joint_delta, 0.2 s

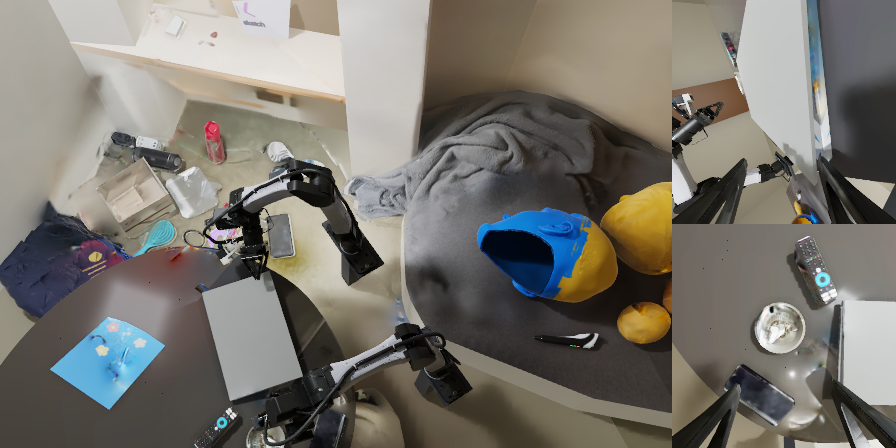R joints 172 110 105 -61 2 2, -452 -164 135, -40 8 -91, 18 98 0, 91. L joints 148 105 68 -69 -56 -9, -307 256 66, -31 -79 -53, 35 42 -84, 70. Camera -489 -466 1821, 23 38 -90, 85 -53 0

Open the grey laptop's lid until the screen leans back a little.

L498454499507417622499
